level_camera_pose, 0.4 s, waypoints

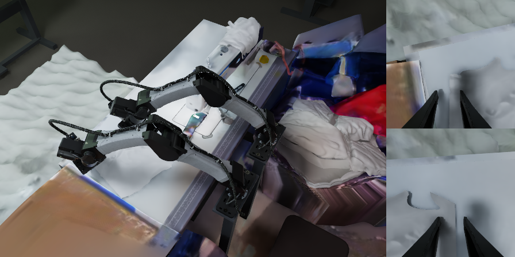R -271 1078 831, -41 86 28, 57 0 82, 42. L -393 1073 668, -30 86 41, 72 -8 69, 40. Camera 1097, 0 79 61, 100 0 0
R432769458459586528557500582042 L402768417470586541572492569040

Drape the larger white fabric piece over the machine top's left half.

R433773458460587528555499583042 L403772417472587540571491570040
